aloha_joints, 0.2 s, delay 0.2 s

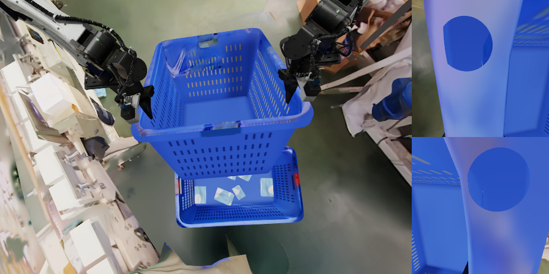R joints 56 73 49 -32 25 44, 239 -207 1009, 64 18 -75, 12 -98 -14, 9. L joints -52 61 41 -34 -26 -42, 229 259 1011, 67 -14 -72, -7 -99 13, 9. Camera 460 15 1632, -21 -6 -98, 7 99 -7
[-0.900, 1.066, 0.724, -0.597, -0.455, -0.731, 0.10, 0.972, 1.276, 0.860, -0.556, 0.436, 0.770, 0.10]

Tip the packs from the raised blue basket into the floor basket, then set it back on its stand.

[-0.890, 1.086, 0.678, -0.617, -0.396, -0.761, 0.00, 0.967, 1.301, 0.804, -0.552, 0.390, 0.791, 0.00]
